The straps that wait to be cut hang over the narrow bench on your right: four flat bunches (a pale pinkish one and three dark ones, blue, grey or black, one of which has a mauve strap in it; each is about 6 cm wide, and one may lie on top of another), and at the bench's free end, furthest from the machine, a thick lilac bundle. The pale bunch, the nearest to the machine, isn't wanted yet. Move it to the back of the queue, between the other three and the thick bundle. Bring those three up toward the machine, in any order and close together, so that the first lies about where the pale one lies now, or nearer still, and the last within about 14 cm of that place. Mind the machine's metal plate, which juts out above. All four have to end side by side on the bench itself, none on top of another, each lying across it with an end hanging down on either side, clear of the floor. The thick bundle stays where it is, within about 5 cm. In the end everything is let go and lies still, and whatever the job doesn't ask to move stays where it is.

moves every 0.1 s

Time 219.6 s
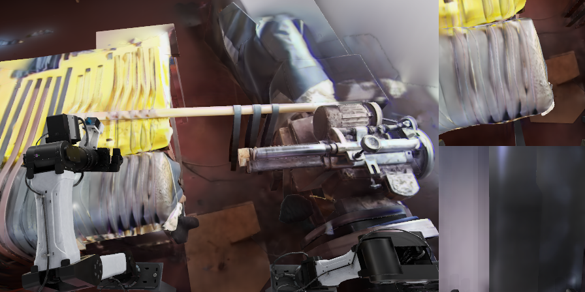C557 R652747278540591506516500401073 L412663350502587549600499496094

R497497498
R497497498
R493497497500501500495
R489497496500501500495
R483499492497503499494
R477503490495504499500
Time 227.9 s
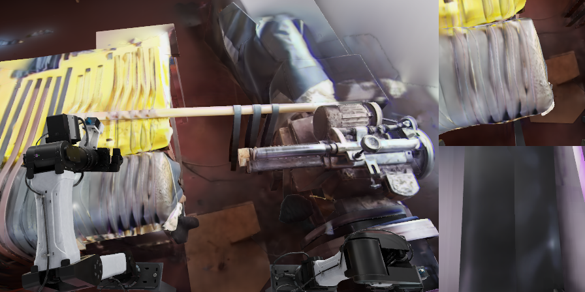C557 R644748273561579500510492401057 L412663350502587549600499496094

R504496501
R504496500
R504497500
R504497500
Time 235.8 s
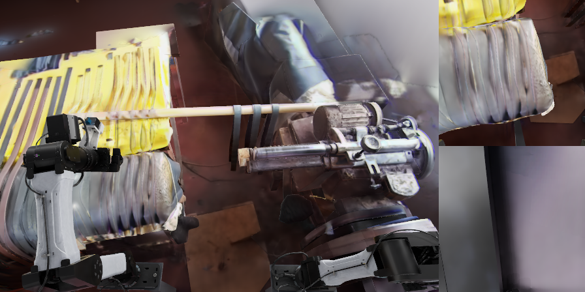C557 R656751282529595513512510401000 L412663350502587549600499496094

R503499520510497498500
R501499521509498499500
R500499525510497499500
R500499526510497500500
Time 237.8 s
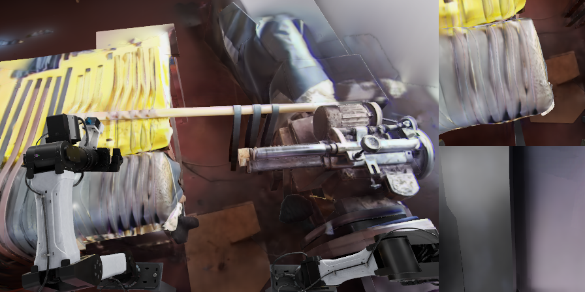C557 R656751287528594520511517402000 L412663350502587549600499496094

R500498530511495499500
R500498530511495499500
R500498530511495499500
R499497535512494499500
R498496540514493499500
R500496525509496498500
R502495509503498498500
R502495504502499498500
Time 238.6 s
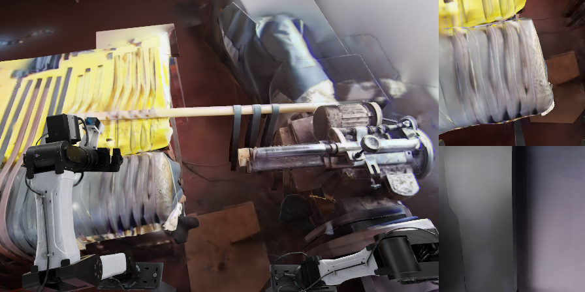C557 R656751288528594521512518402000 L412663350502587549600499496094

R503494498499500497500
R504492492496502497500
R497476493495502493514
R490460494494503489512
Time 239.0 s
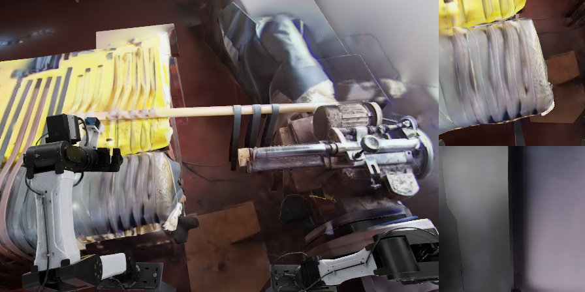C557 R656751287529594519512517402003 L412663350502587549600499496094

R481448502496503487529
R477446510499503488520
R474459522500502492529
R471472527501502495519
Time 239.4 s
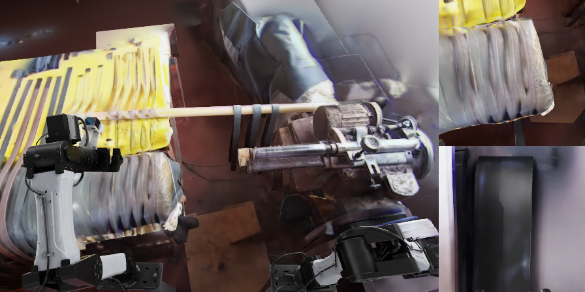C557 R651731291545588519515514402045 L412663350502587549600499496094

R472489529501503497520
R477498526501504498510
R484502519501506498505
R492500515501506497506
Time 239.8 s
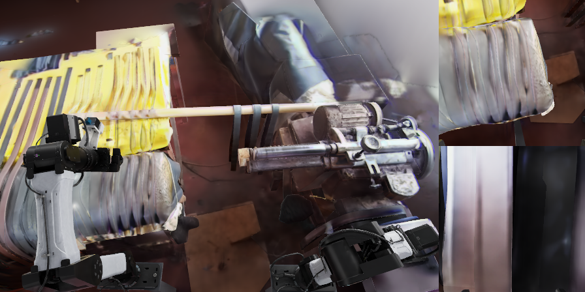C557 R644731300544588521517514403059 L412663350502587549600499496094

R497496513501506495506
R500495512501505495500
R500495510501505495500
R500496507501505495500
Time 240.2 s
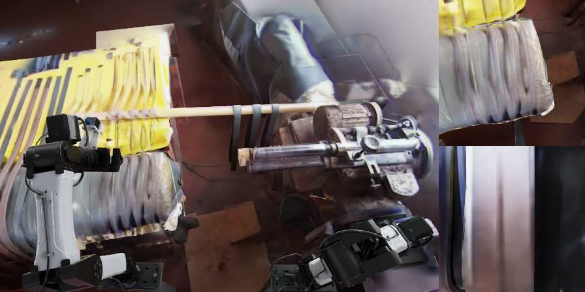C557 R642731305545587520515515402065 L412663350502587549600499496094

R500496506501504495500
R500497506501504496500
R499496506501504496500
R500496505500503496500
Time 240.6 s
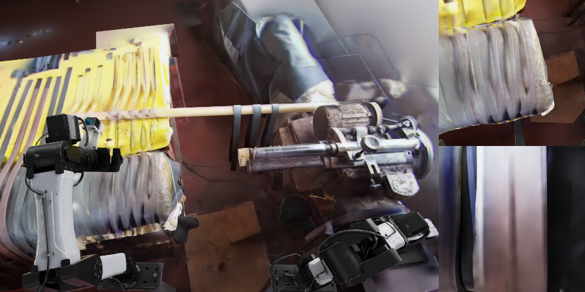C557 R642731308546586521515515402065 L412663350502587549600499496094

R500497502500503496500
R501497499500503496500
R501497498500503496500
R501497498500503496500
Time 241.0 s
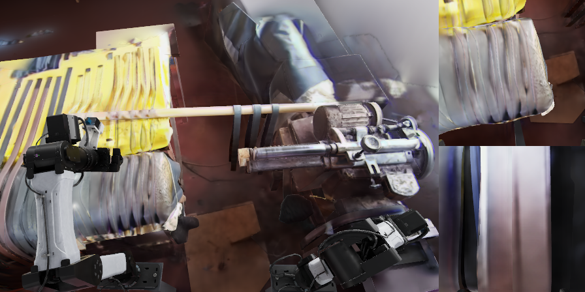C557 R642730309547586520514515402065 L412663350502587549600499496094

R500497498500503497500
R501497499500502497500
R502496500
R501498500
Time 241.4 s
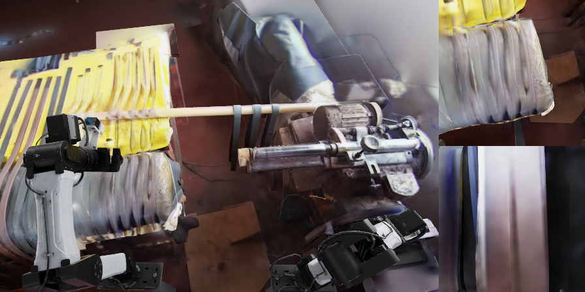C557 R642730308549585519513515402065 L412663350502587549600499496094

hold
hold
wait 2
R509510506
R518521512499500501500
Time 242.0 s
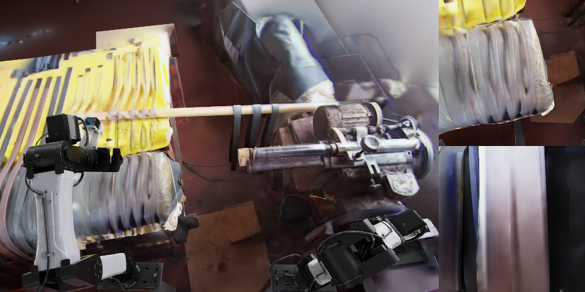C557 R642730308550584519513515402065 L412663350502587549600499496094

R520523512
R522521511498500500500
R525512509499500497500
R524510508500500496500
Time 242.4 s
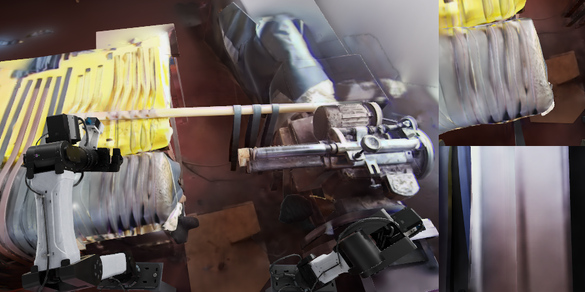C557 R646739311547586517513512402065 L412663350502587549600499496094

R520510506
R515507504
R513504504
R511501503500500498460
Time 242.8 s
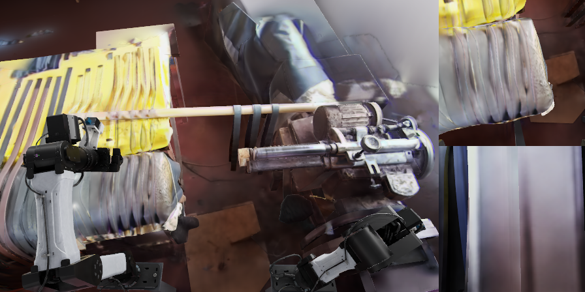C557 R649742313548586518513513402059 L412663350502587549600499496094

R509501502500500499460
R508501500499501499460
R508501500499500499460
R508501500499500499460
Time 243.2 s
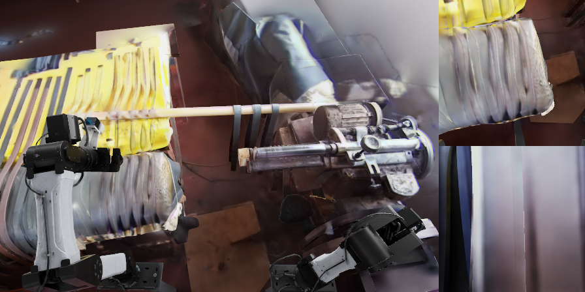C557 R649742313548586518513513402052 L412663350502587549600499496094

R509487496
R509473492
R508462491
R508454489
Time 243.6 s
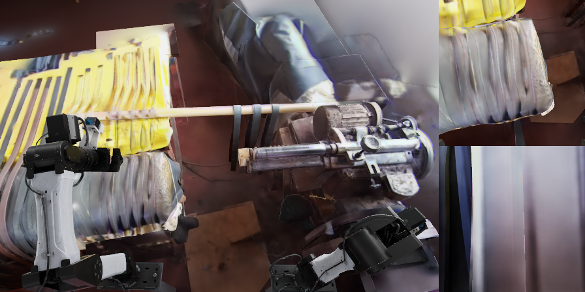C557 R647739311544588516513512402052 L412663350502587549600499496094

R511450490501501495490
R516446493501501492490
R521452497502500490490
R522459500502499488490
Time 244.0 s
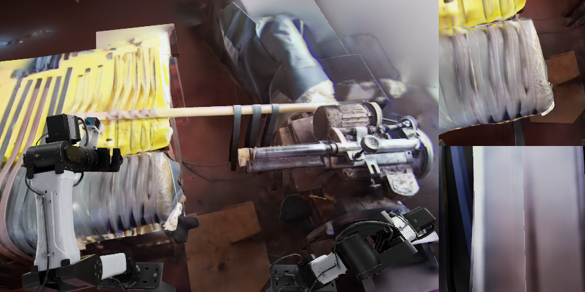C557 R646733308539591514511511401052 L412663350502587549600499496094

R522466502502499488490
R522469503503499487490
R522469503503499487490
R522469504503499487490
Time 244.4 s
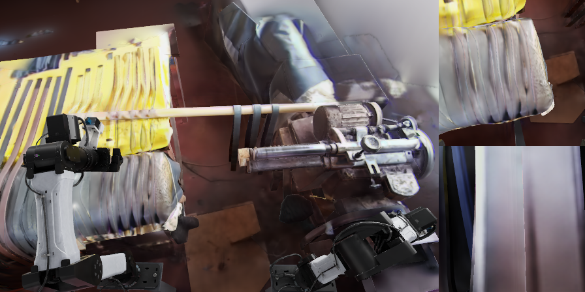C557 R646732308539591514511511401052 L412663350502587549600499496094

R522471504503499488490
R519476504502500489490
R514485503502500492490
R508494502501500495490
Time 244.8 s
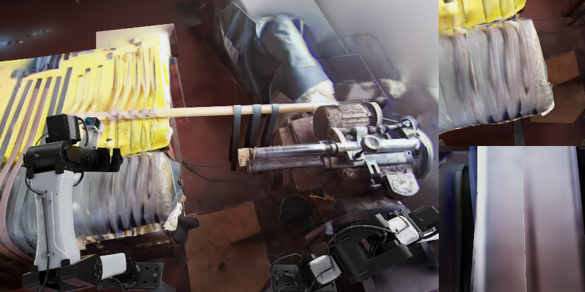C557 R650726309547587517513512402052 L412663350502587549600499496094

R505498502
R504499502
R502500502
hold
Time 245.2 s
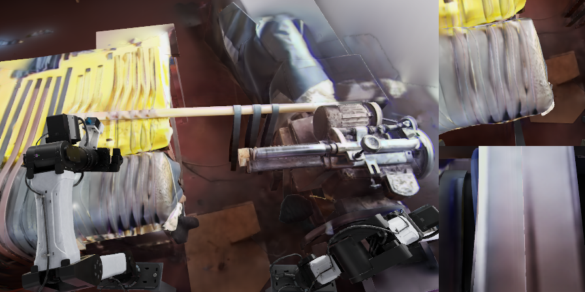C557 R651725309549586517513512402052 L412663350502587549600499496094

hold
R497502487
R495502473
R492503462
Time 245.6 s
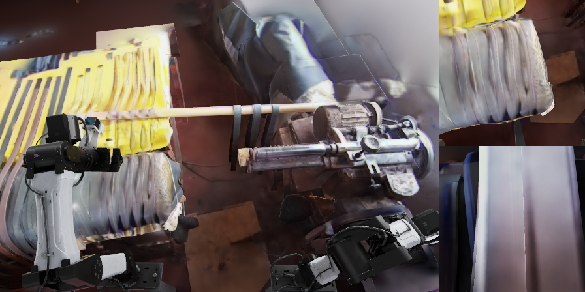C557 R652724304550585517511513402052 L412663350502587549600499496094

R488503458
R486509461497497502490
R485516462495495502490
R483528468494495503490
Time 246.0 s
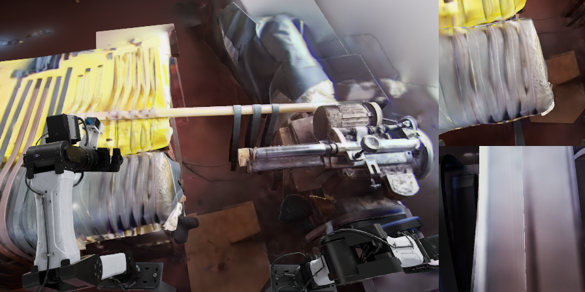C557 R652724291553584513508511401052 L412663350502587549600499496094

R481536474494494504490
R483543485496494504490
R487548493499494503490
R491543500501495503490
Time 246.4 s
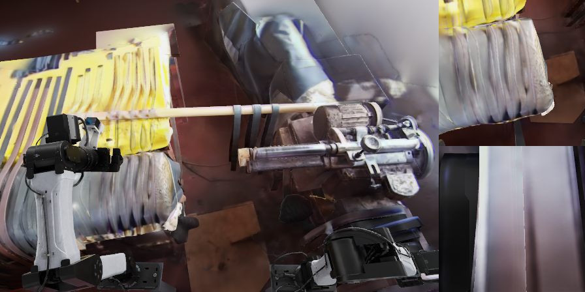C557 R649733282552585508510503401052 L412663350502587549600499496094

R490545503503496503490
R491545505504496502490
R493540506504497501490
R491534507504497502490
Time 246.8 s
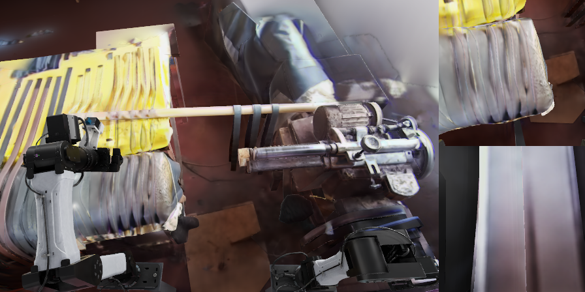C557 R649745280552585507511502401052 L412663350502587549600499496094

R492522508504497502490
R488520507504497504490
R485518507504497506514
R484518507504497506511
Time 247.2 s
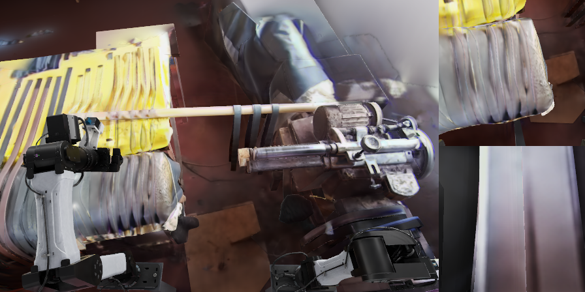C557 R652745281557582508511502401058 L412663350502587549600499496094

R484517507504497507509
R473525507504498513500
R467530506503498516500
R467529505502499516500
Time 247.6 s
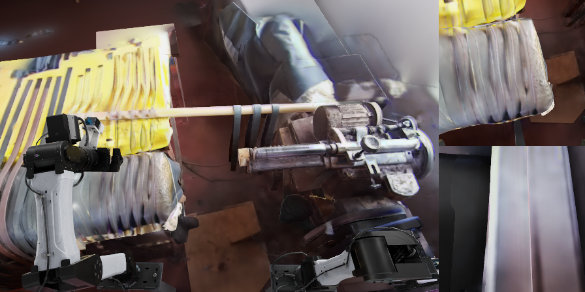C557 R654744282560579510513503401062 L412663350502587549600499496094

R459508502502499515500
R453485501502499513500
R455461504501500509500
R463448507500499506500
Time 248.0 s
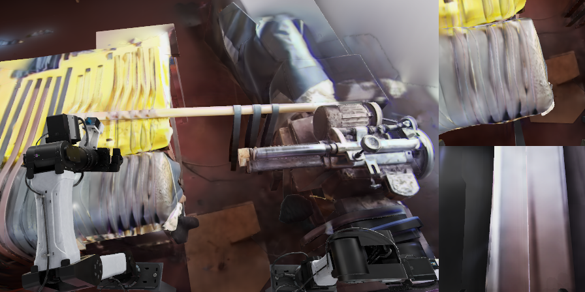C557 R645737281557581511513505401062 L412663350502587549600499496094

R465449513499500508500
R465451518499501511500
R469458518498502511500
R472466513497505510500
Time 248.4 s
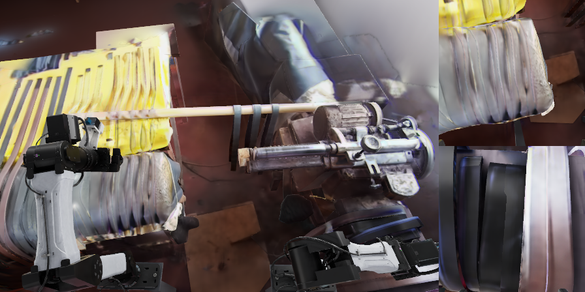C557 R641719288558580515518505402062 L412663350502587549600499496094

R474475510496506510500
R476475509496507509500
R481469510496507506500
R485463511496507504500
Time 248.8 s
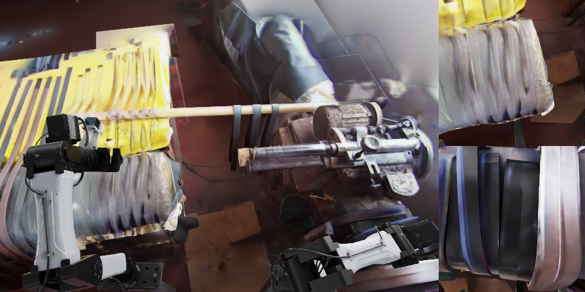C557 R636709295553584513518504402062 L412663350502587549600499496094

R486461512496507503500
R486462512495507503500
R487476503495507503500
R488491494495507504500
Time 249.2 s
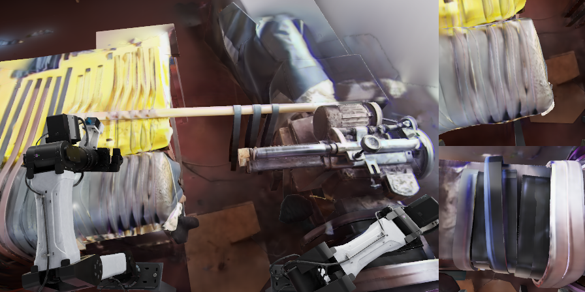C557 R635698303555583513518504402062 L412663350502587549600499496094

R489501487495507505500
R491501488496506504500
R494499490496505503500
R495497491497504502500
